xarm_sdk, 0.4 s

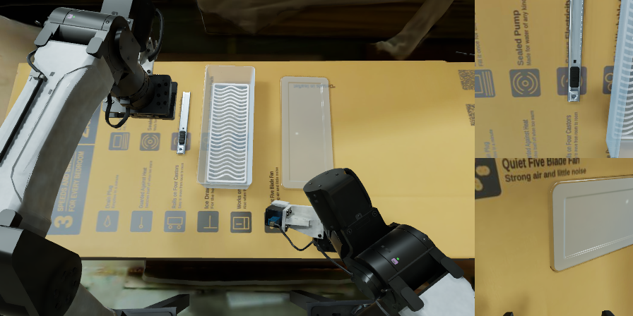R 213 -159 111, 48 -4 -88, 87 -8 48, 56. L 386 154 163, 15 0 -99, -8 -100 -1, 66. Camera 102 6 701, 33 -1 -94, -3 -100 0
right.set_servo_cartesian([213.0, -159.3, 110.5, 151.3, 0.1, 84.8])
right.set_gripper_position(501)
left.set_servo_cartesian([385.9, 153.6, 163.3, -179.6, -8.8, -4.6])
left.set_gripper_position(595)

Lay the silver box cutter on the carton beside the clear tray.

right.set_gripper_position(508)
left.set_servo_cartesian([385.4, 154.1, 165.4, -179.6, -9.1, -4.6])
left.set_gripper_position(596)
